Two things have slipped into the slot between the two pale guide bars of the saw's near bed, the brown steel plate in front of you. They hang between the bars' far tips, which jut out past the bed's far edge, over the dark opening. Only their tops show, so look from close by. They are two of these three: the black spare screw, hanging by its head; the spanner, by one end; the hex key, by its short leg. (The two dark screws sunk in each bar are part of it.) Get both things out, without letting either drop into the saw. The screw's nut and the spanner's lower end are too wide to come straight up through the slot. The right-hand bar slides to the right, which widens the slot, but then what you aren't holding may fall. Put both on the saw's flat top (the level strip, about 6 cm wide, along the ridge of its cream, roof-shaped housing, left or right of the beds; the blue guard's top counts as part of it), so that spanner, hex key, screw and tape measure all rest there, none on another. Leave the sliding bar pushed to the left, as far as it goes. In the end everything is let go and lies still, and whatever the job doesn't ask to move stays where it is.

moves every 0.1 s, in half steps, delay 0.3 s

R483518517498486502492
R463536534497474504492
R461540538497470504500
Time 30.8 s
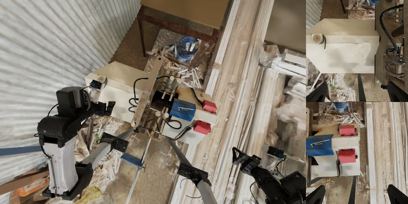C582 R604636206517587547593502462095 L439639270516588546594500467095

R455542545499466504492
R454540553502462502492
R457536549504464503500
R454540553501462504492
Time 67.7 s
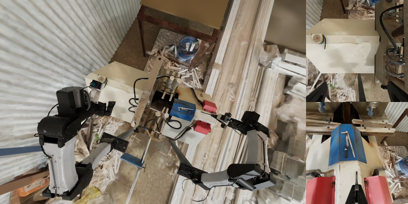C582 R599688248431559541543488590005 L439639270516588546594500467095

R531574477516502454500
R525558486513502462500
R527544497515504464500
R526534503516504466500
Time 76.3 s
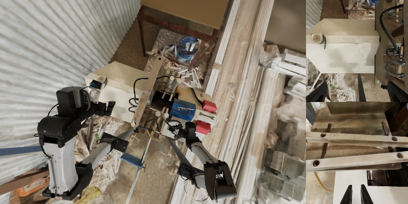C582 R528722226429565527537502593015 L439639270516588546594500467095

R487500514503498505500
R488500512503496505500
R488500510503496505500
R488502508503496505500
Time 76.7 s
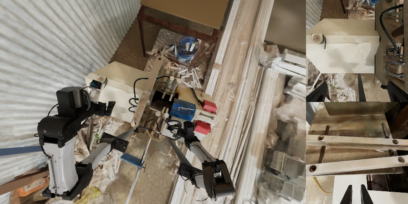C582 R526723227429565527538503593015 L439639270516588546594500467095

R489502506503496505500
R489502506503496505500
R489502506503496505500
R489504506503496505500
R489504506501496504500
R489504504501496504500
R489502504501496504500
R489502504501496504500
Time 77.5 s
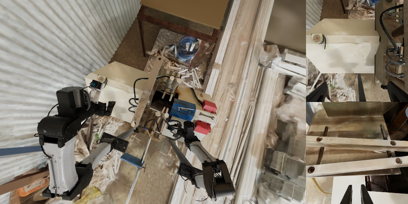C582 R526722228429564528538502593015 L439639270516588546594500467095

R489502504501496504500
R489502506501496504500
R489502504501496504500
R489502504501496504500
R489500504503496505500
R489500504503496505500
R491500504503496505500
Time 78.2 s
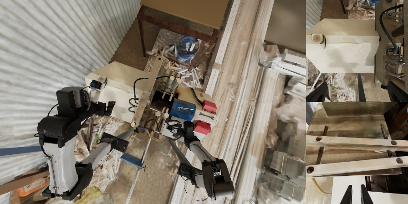C582 R526723228429565527538502593015 L439639270516588546594500467095

R491500504501496504500
R491500503501496504500
R491500503501496504500
R491500503
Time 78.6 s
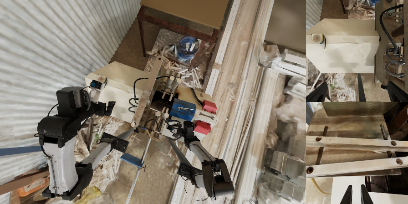C582 R526723228429564528537502593015 L439639270516588546594500467095

R491500503
R485500503
R479502506
R479502506
R478502510
R479502513
R481500513
R479500515
R479500515
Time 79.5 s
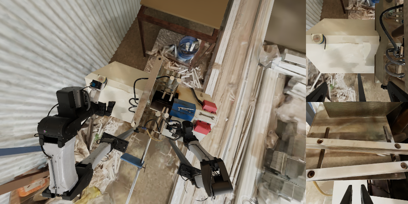C582 R524723228428564526537503593015 L439639270516588546594500467095

R479500515
R479500513
R479500515
R479500515
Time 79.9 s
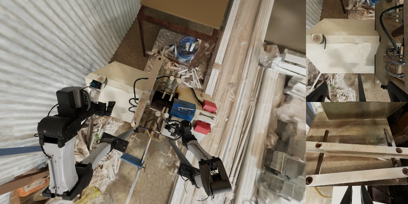C582 R521723229428564526536502593015 L439639270516588546594500467095

R475500516
R472500517
R475500516506498503500
R474500518506498503500
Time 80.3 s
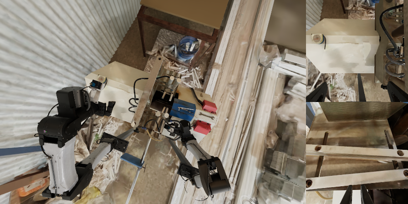C582 R520723229428564526537503593015 L439639270516588546594500467095

R474500518506498503500
R474500518506498503500
R500500500500500500500
hold
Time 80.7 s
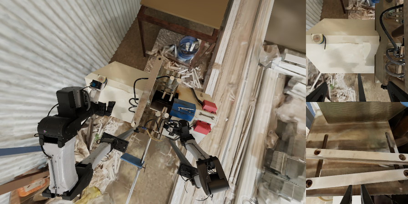C582 R518723229428564526537504593015 L439639270516588546594500467095

R500498500
hold
R526492491
R554484481
R557480478
R563466479
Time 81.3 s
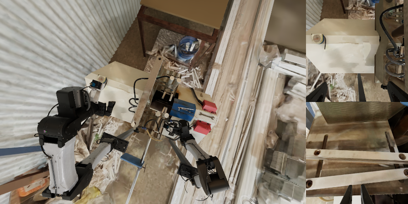C582 R518723229428564526538505592015 L439639270516588546594500467095

R558458474503492505500
R557458466501490506500
R561454464501490508500
R562454462501488508500
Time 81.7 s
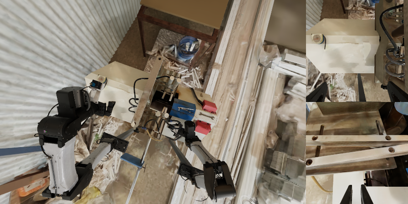C582 R529722228431567528542504591015 L439639270516588546594500467095

R562450460499486508500
R536458470501486508500
R540436479500494502532
R552418481496504497532
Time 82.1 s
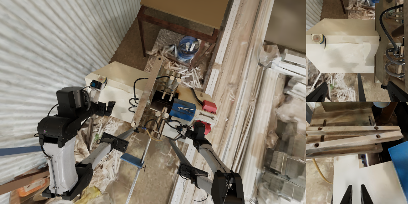C582 R542716225432567529543504590015 L439639270516588546594500467095

R569388492494516491540
R581378502491526482540
R550420493488516488537
R522466480485508493518
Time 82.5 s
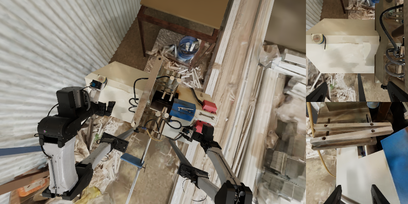C582 R551707223433568530545504589051 L439639270516588546594500467095

R501502474484502501505
R496506479487502504500
R496502489493500503500
R497500493
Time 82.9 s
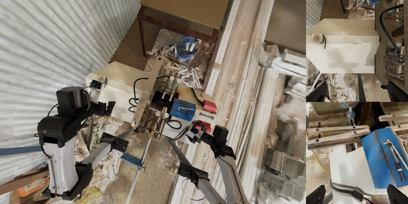C582 R560694225442573536553500585094 L439639270516588546594500467095

R497498495
R497498495
R496498497
R496498497
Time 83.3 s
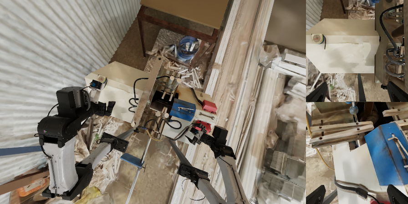C582 R560695224442575533553503585094 L439639270516588546594500467095

R496498497
R496496497
R496496497
R498496498
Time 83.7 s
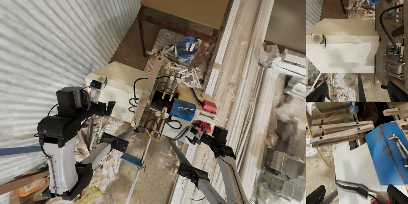C582 R560695223442575533553503585094 L439639270516588546594500467095

R498496500
R496496499
R496496499
R498496500
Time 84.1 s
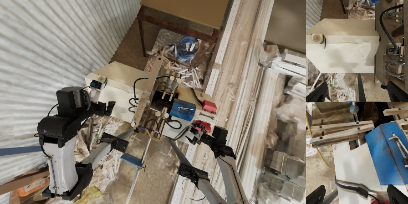C582 R560695223442575533553504585094 L439639270516588546594500467095

R498496500
R496496499
R496496499
R496496499
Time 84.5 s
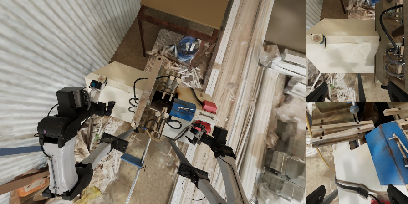C582 R560695223442575533553504585094 L439639270516588546594500467095

R498496500
R498496500
R498496500
R496496499
R496496501
R496496501
R498496502
R498496502
R498496502
R496496501
R496496501
R496496501
R498496502
done
